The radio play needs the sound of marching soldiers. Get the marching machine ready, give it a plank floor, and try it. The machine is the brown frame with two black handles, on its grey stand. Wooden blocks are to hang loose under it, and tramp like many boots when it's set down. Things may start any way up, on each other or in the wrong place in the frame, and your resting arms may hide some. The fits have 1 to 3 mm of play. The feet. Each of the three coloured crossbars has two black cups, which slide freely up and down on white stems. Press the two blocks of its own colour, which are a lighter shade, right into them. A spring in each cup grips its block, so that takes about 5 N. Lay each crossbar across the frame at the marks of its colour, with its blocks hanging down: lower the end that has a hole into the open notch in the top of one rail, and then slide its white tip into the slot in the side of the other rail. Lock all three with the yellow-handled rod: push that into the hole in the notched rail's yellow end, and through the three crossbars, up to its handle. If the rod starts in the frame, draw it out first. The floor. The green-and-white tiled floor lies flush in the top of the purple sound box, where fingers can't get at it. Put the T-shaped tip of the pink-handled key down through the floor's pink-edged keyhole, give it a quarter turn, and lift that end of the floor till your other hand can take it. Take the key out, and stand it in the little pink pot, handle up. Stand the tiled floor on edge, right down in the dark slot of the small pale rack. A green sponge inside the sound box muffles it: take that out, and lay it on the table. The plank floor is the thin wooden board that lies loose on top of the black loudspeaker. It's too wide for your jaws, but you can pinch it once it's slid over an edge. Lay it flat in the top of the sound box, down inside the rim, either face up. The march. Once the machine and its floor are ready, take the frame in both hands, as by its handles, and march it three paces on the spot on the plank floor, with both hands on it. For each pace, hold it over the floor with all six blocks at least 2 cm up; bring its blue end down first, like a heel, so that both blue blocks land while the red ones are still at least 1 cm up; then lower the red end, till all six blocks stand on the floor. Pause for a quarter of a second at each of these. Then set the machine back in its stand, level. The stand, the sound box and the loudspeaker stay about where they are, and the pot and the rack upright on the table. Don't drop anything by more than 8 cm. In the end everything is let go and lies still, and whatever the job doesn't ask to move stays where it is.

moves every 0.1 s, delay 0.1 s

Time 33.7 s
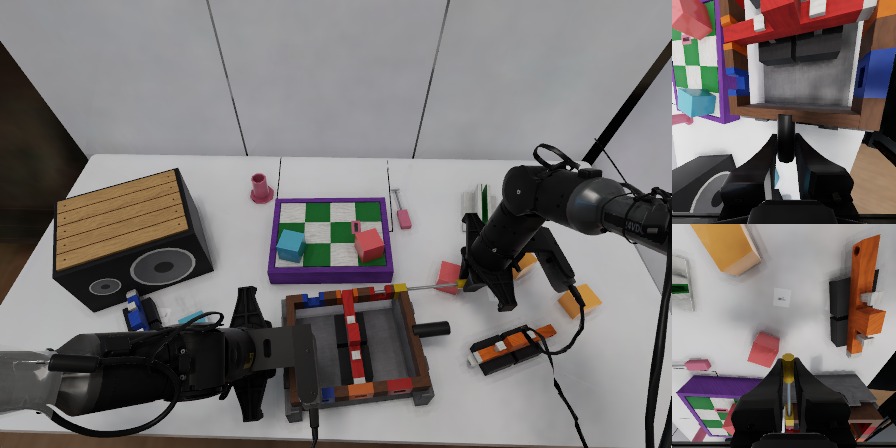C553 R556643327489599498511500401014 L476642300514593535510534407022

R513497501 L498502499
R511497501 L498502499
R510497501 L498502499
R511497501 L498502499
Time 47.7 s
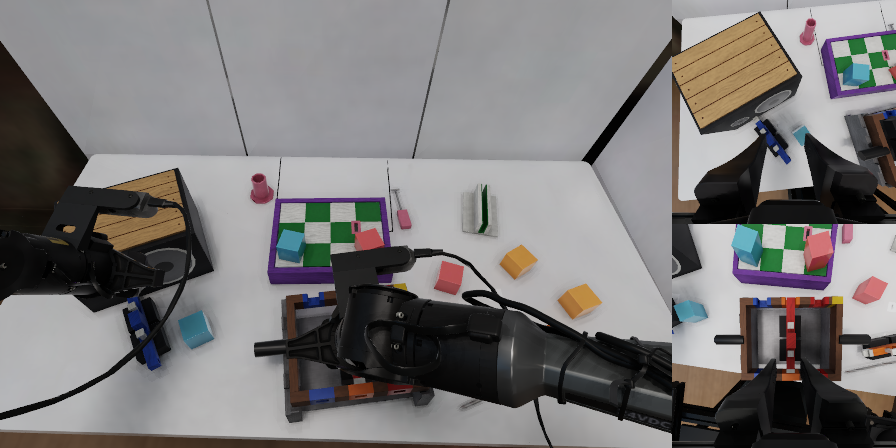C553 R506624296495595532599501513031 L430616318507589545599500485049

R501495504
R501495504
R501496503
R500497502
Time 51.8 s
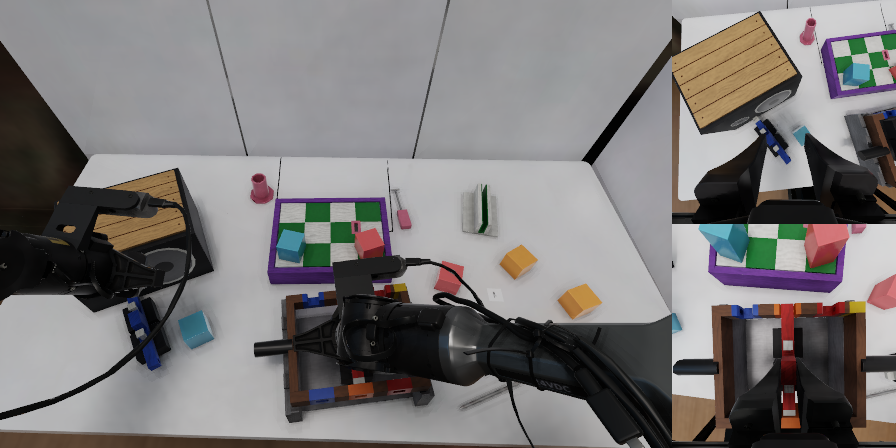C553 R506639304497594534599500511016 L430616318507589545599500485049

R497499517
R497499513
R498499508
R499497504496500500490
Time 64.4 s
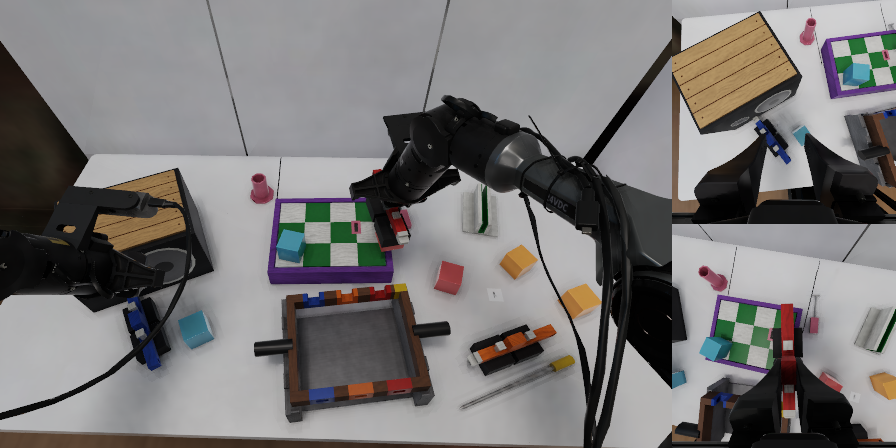C553 R525621353487593535598506520016 L430616318507589545599500485049

R536492484499514505490
R537494481498515505490
R527494486499511504490
R525498484499511504490
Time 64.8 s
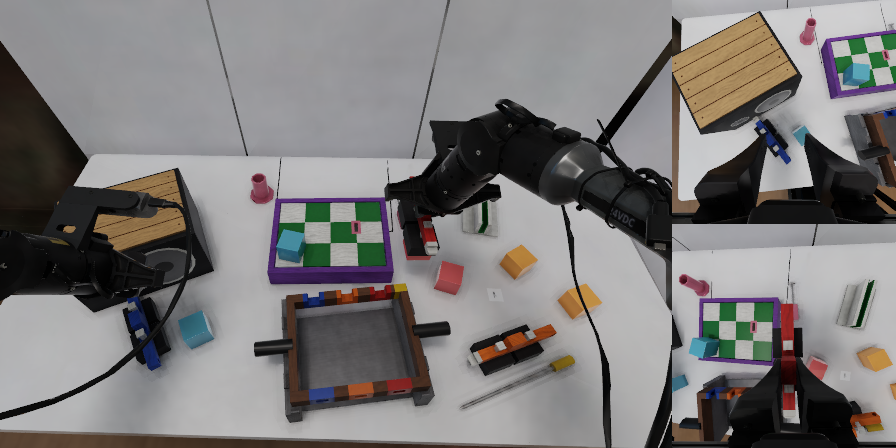C553 R537620347488593534599511505016 L430616318507589545599500485049

R526502480498512503490
R530505476497514503490
R523503481498511503490
R521505480498510503490
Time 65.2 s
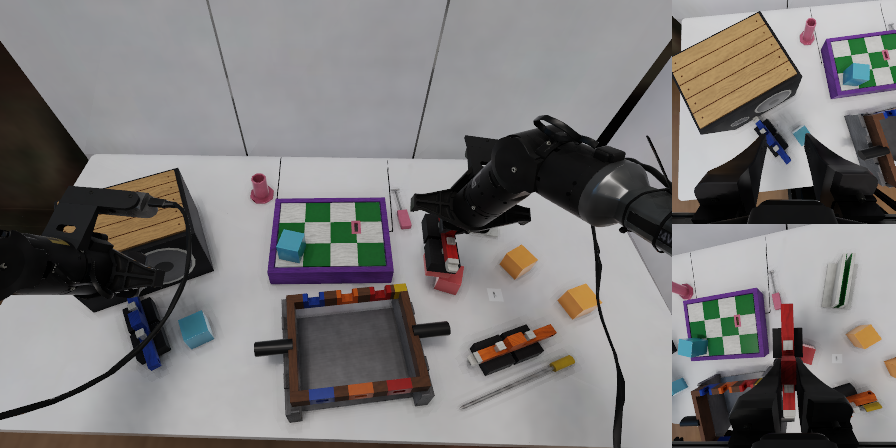C553 R546622340490594532599513492016 L430616318507589545599500485049

R521508477497511503490
R523511473496511502490
R519509478497510502490
R515508481497508502490
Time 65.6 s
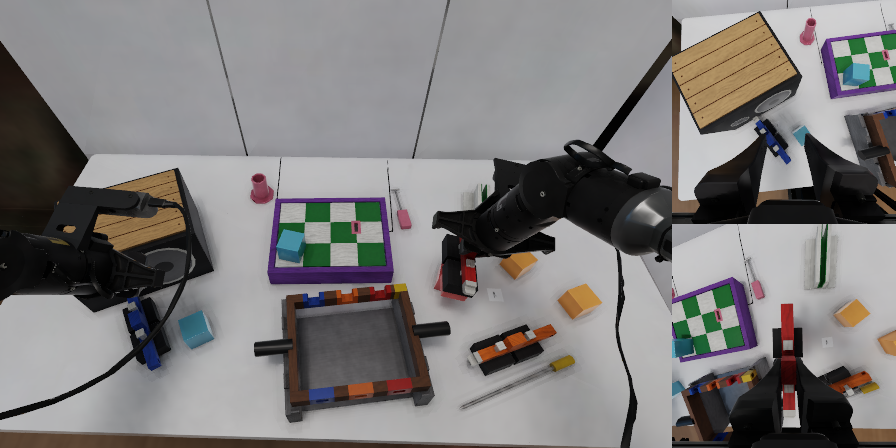C553 R553626332491595529597515480016 L430616318507589545599500485049

R512507483498507502490
R510506484498506501490
R508505486498506501490
R507503489498505501490
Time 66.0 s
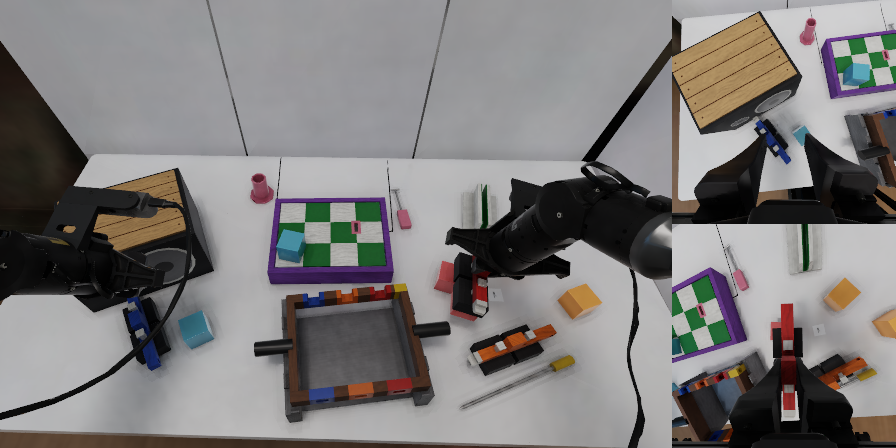C553 R557629326492596526595515474016 L430616318507589545599500485049

R506502492499504501490
R505502493499503500490
R504502493499503500490
R504501493499503500490
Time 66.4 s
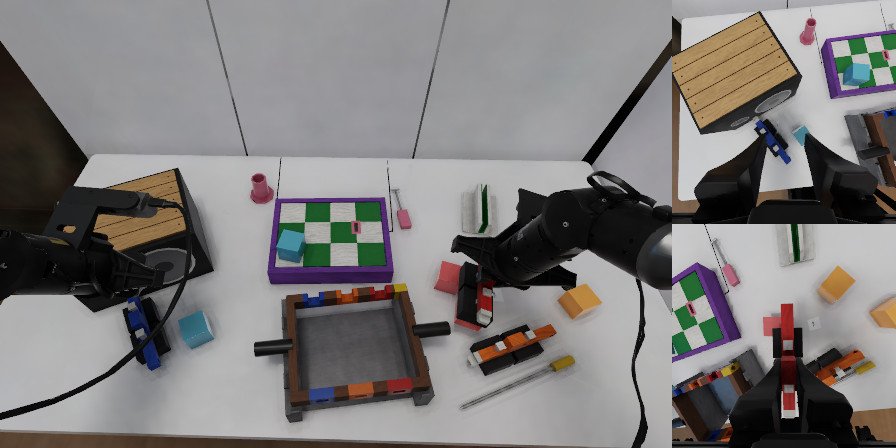C553 R559631322492597523594515469016 L430616318507589545599500485049

R505501493499504501490
R504500495
R502499497
R501498499
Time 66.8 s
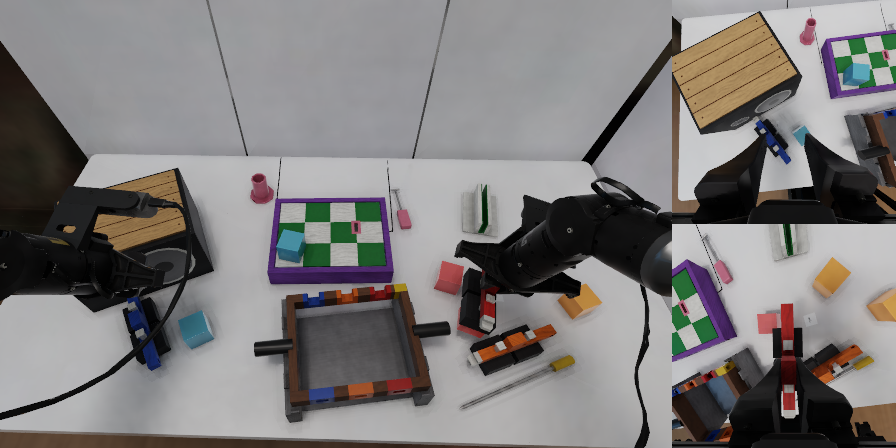C553 R560632321493597522593515467016 L430616318507589545599500485049

R500497499
R500497499
R501497499
hold
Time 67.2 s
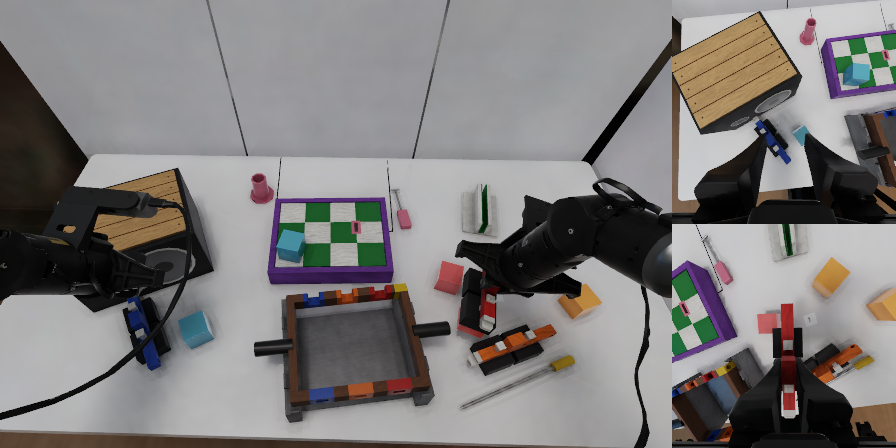C553 R560632321492597523593515466016 L430616318507589545599500485049

hold
hold
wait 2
R493501511
R486502523500499500490
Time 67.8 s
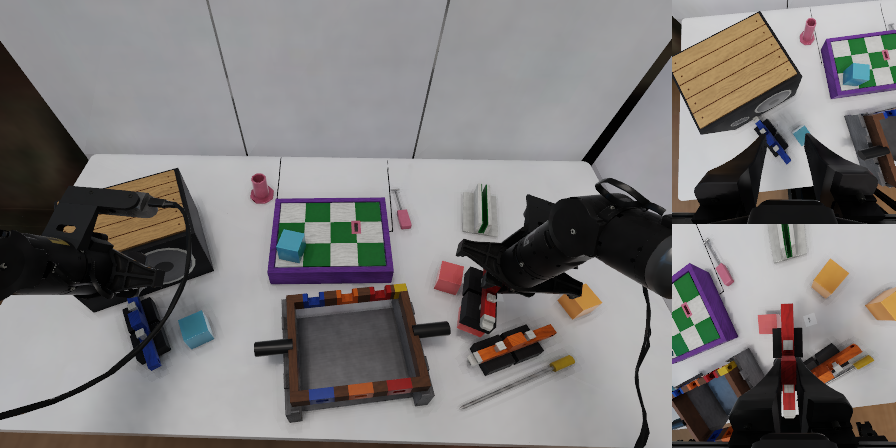C553 R560631321492597523593516466016 L430616318507589545599500485049

R481502533
R479501537
R486502525
R493503512
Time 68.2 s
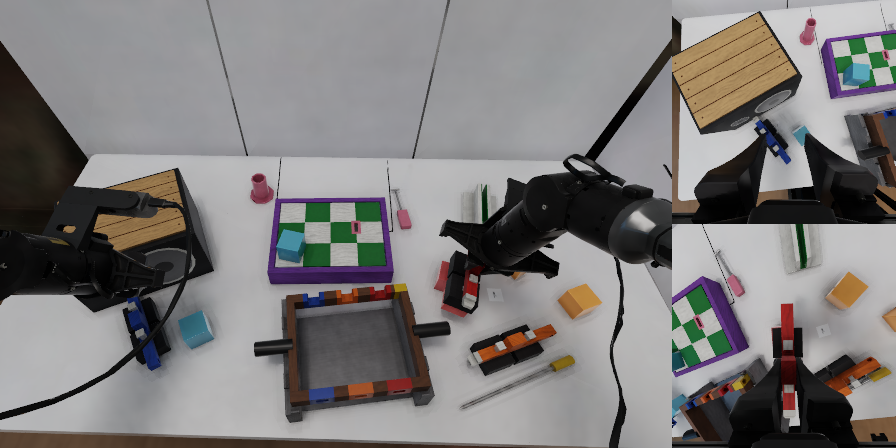C553 R555632330491597524592517465016 L430616318507589545599500485049

R497506504
R498509503
R498512503
R498514503
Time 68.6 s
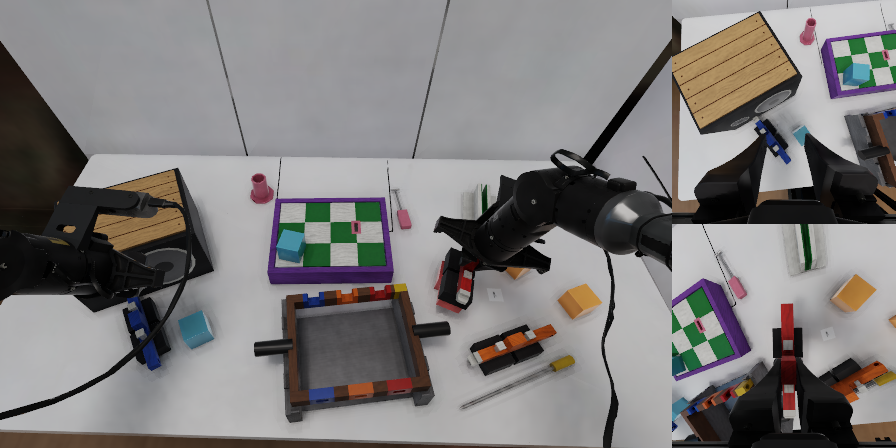C553 R554633332492597523592516464016 L430616318507589545599500485049

R498512502
R498508501
R495504500
R493503499
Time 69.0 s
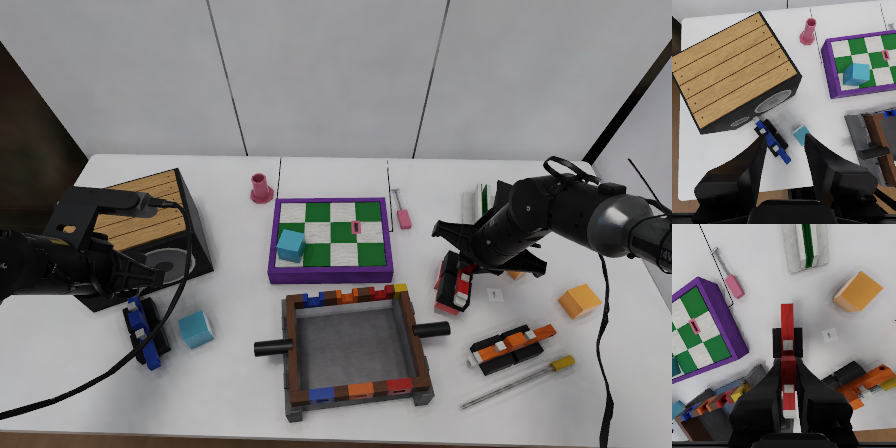C553 R554636332492597523592516464016 L430616318507589545599500485049

R492503498
R493503498
R495502499
R497502500
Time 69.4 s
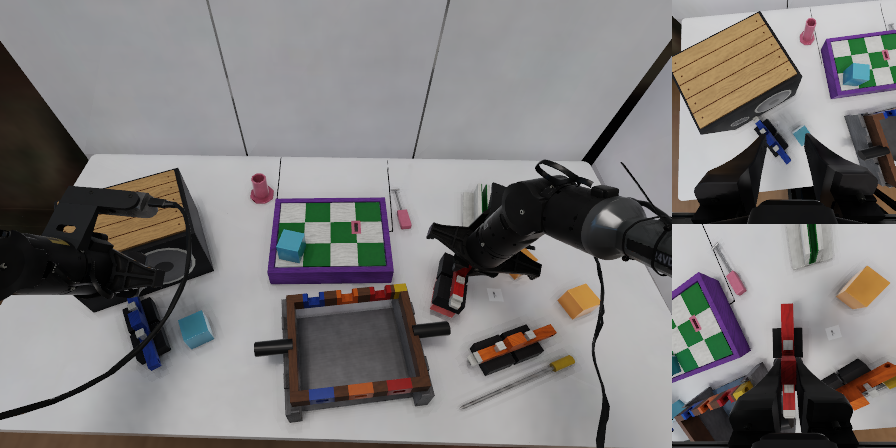C553 R552636331492597523592516464016 L430616318507589545599500485049

R496503500502498495490
R495504499504498492490
R493509498507499485490
R492512498510499481490
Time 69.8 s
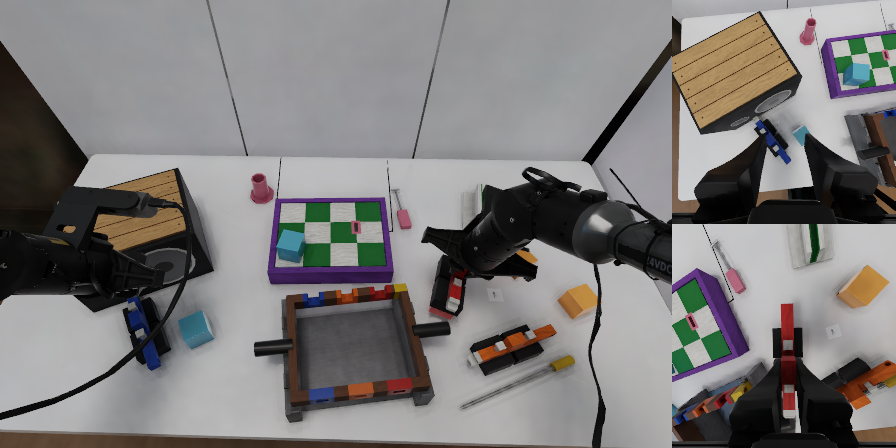C553 R551637330497597524593512465016 L430616318507589545599500485049

R495515500508500485490
R499517502505500491490
R503523497500500496490
R505526492496500497490
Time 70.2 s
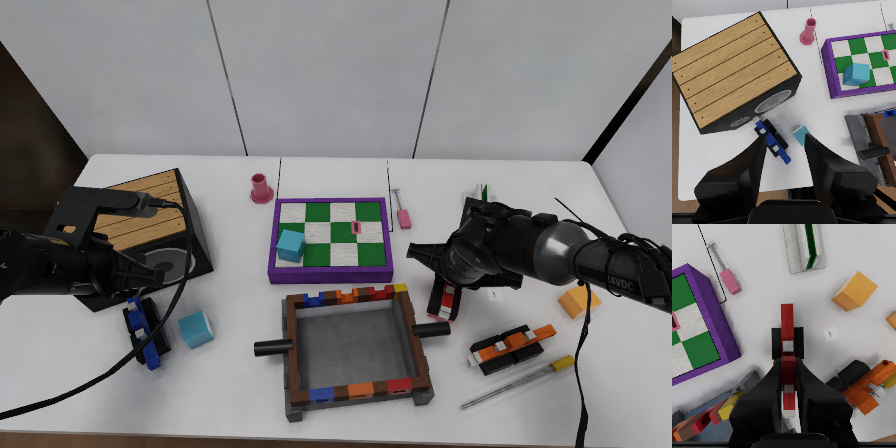C553 R549641330511594532593501465016 L430616318507589545599500485049

R504521492495500497490
R505523487493500497490
R507523484492501496490
R508524481491501496490
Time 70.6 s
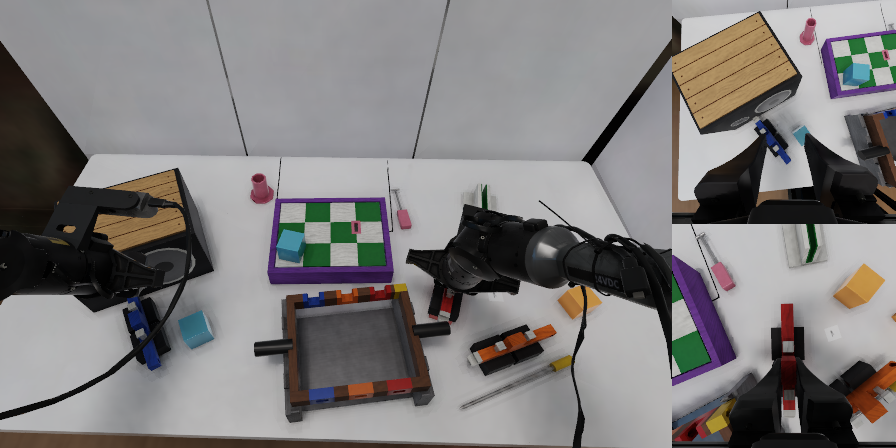C553 R550644329512594531593500464016 L430616318507589545599500485049

R509526479490502496490
R510528477489502495490
R510528477488502495490
R511530475488502495490
R511531474487502495490
R511533472486503495490
R512533472486503495490
R511531473487503495490
R511530473487503495490
R511530473487503495490
R511529474487502495490
R511529473487503495490
R511529473487503495490
R511529473487503495490
R511529474487503495490
R505508487495501498490
R499488500503499501490
R497484500
R496478502501499500490
R492470506503498501490
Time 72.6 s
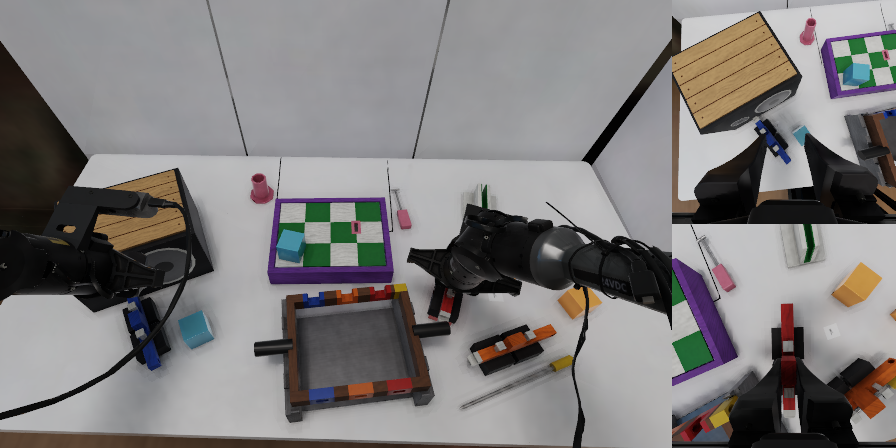C553 R550643329511594531593501463016 L430616318507589545599500485049

R490465509505497502490
R483456515508496503490
R479447519510495504490
R475443521512495506490
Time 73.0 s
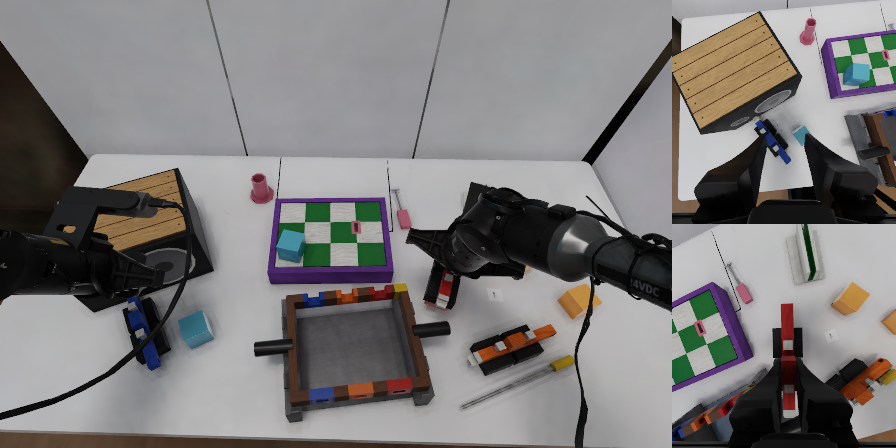C553 R547631332508593536593506464016 L430616318507589545599500485049

R473441521513494506490
R470443517512493506490
R468444513511492506490
R469456503507491504490
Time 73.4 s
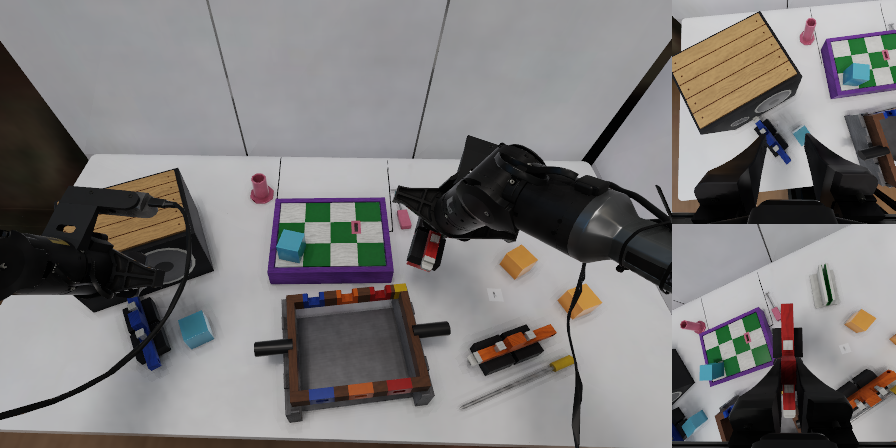C553 R538614339500587549594518469016 L430616318507589545599500485049

R470467495504490501490
R470479483500488499490
R469484475497486497490
R475488478497488497490
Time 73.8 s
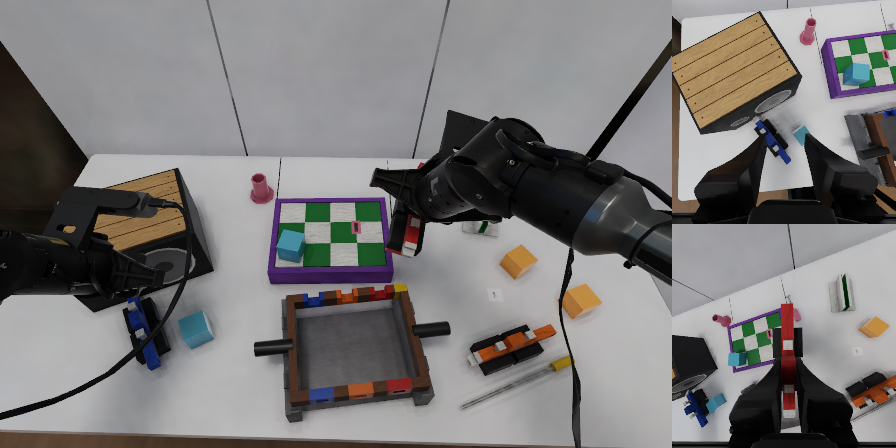C553 R529605337493586551596520480016 L430616318507589545599500485049

R479494474495488496490
R482500469494487495490
R484502470494488495490
R488506467493488494490
